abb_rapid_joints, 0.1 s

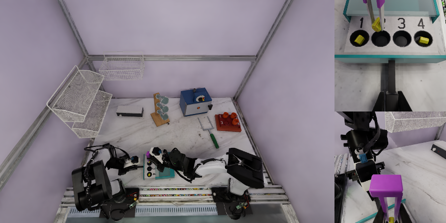R joints 69 97 41 41 -1 0, 160 141 137, 32 91 -27, 94 -34 -1, 16. L joints 21 75 28 -58 41 113, 142 239 29, 5 -68 -73, -100 -7 0, 14. Camera -120 54 882, 63 -1 -78, -1 -100 1
T_ROB_R: MoveAbsJ [68.9,97.3,40.7,41.4,-1.2,0.5], vmax, fine, tool0;
T_ROB_R: g_MoveTo 15.9;
T_ROB_L: MoveAbsJ [21.2,74.9,27.5,-58.0,40.8,112.8], vmax, fine, tool0;
T_ROB_L: g_MoveTo 14.2;

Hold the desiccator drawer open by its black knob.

T_ROB_R: MoveAbsJ [68.6,100.9,39.4,45.6,-1.9,-0.1], vmax, fine, tool0;
T_ROB_R: g_MoveTo 13.5;
T_ROB_L: g_MoveTo 8.1;
